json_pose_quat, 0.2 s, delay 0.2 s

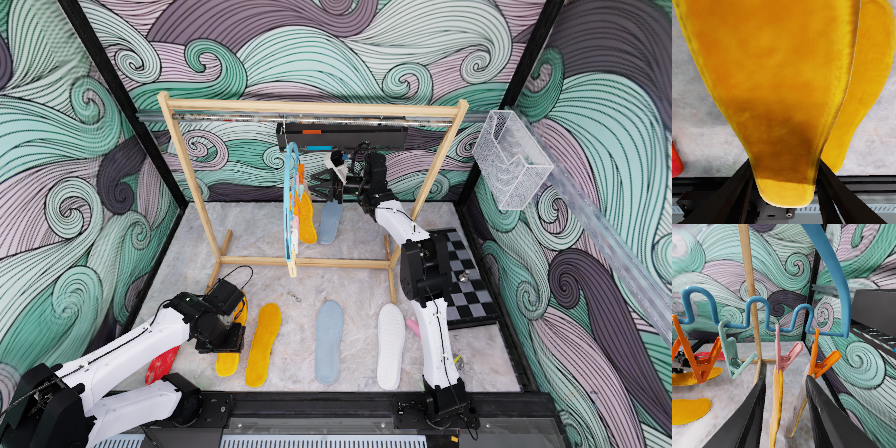R 525 8 308, 11 99 0, 99 -11 6, 38. L 144 228 63, 7 -1 -100, 1 -100 1, 59. Camera -126 -64 877, 65 1 -76, 1 -100 -1
{"right": {"position": [0.525, 0.008, 0.308], "rotation": [0.455, -0.513, -0.486, -0.542], "gripper": 0.038}, "left": {"position": [0.144, 0.228, 0.063], "rotation": [0.007, 0.999, 0.006, 0.034], "gripper": 0.059}}

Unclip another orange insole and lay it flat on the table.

{"right": {"position": [0.524, 0.017, 0.305], "rotation": [0.463, -0.510, -0.493, -0.532]}, "left": {"position": [0.119, 0.238, 0.030], "rotation": [-0.005, 1.000, 0.013, -0.021], "gripper": 0.055}}
